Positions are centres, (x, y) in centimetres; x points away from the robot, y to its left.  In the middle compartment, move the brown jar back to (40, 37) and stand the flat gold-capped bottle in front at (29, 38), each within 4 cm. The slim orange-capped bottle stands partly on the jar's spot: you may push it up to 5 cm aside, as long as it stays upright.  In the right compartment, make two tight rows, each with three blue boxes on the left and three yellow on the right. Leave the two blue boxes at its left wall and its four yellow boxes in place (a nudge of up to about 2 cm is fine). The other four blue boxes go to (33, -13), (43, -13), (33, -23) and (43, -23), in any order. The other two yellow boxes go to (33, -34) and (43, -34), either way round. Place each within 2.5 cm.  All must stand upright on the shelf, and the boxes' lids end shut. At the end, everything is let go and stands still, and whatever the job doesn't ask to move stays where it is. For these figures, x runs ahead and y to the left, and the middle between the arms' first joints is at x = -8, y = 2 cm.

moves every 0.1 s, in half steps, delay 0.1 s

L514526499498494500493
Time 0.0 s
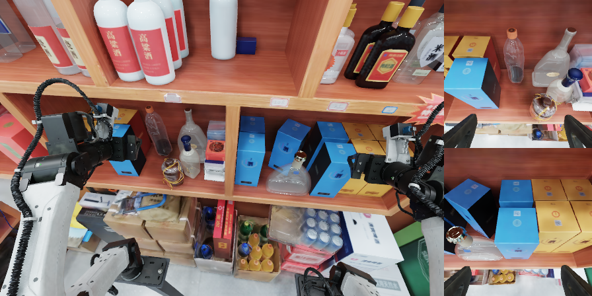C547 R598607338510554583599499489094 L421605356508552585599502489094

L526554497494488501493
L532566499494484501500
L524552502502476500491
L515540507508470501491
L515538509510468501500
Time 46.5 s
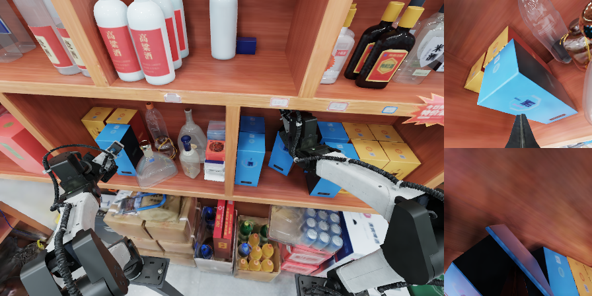C547 R565617389528530591579439495000 L394632367495531595568570481000

R478490476484482457500
R468490463478478440514
R465494455477476430507
R479508466475480432521
R494522478474486438515
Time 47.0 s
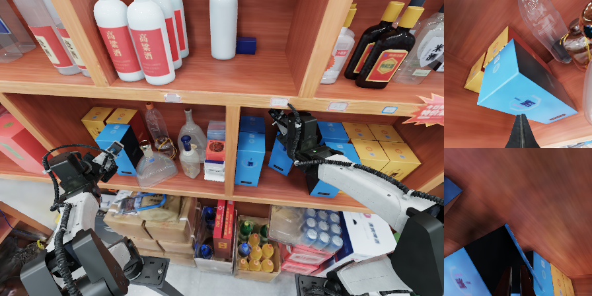C547 R559613384525528593558419509014 L394632367495531595568570481000

R505524489476488444529
R503522492477488448520
R499520492479488450529
R497516492479486450520
R497514492484490463510
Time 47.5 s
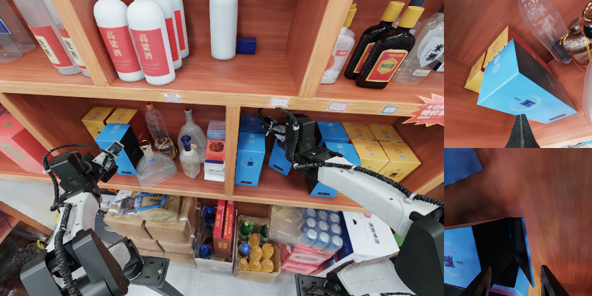C547 R559614383527530592529407522061 L394632367495531595568570481000

R501514494488494477500
R502512496493498487500
R502512496493498493500
R502512496493500495500
R500512496496500496500
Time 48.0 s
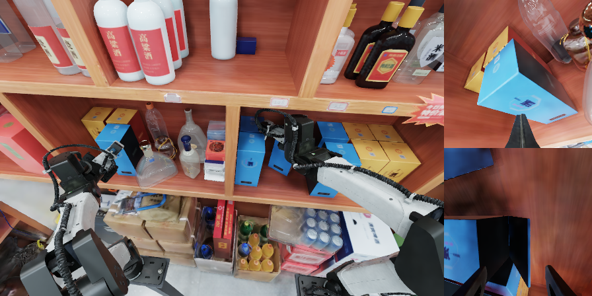C547 R559614382527530591520405525062 L394632367495531595568570481000

R502512496
R502510496
R502510498
R500508498
R500508498
R500508498
R500508498
R500508498
R500508498
R502508498
R502508498
R500506498
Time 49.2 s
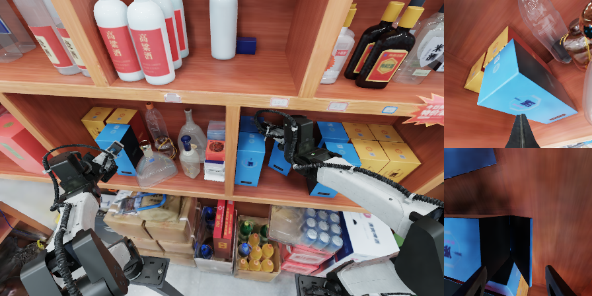C547 R559615382528531591519405526062 L394632367495531595568570481000

R500504500
hold
hold
R499520494504506520485
R499538488512512541485
R498552484518518559476
